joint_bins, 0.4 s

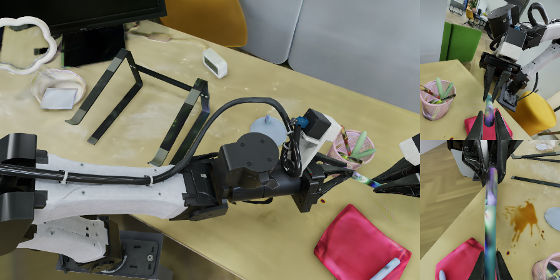R joints 40 67 42 -21 -50 -30, 136 -114 188, -15 87 -46, 99 11 -12, 11. L joints -71 82 43 31 5 -24, 134 -31 241, 24 -96 -14, -87 -28 41, 12. Camera -75 148 695, 48 8 -87, 9 -100 -4

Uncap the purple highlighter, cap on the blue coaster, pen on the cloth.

118 125 120 123 122 116 0 131 116 126 118 131 129 0
